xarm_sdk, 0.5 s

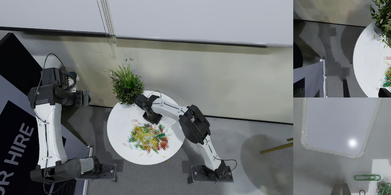R 294 0 14, 6 -7 -100, -52 -85 3, 7. L 271 352 306, 47 -1 -88, 1 -100 2, 92. Camera -106 18 924, 53 3 -84, 2 -100 -2
right.set_servo_cartesian([293.6, 0.2, 13.7, 178.2, -5.3, -31.1])
right.set_gripper_position(61)
left.set_servo_cartesian([270.8, 351.9, 306.4, 178.9, -28.3, 1.3])
left.set_gripper_position(850)

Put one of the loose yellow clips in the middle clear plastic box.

right.set_servo_cartesian([298.4, 4.3, 47.2, 179.4, -5.7, -31.1])
right.set_gripper_position(0)
left.set_servo_cartesian([270.9, 351.9, 306.5, 178.9, -28.4, 1.3])
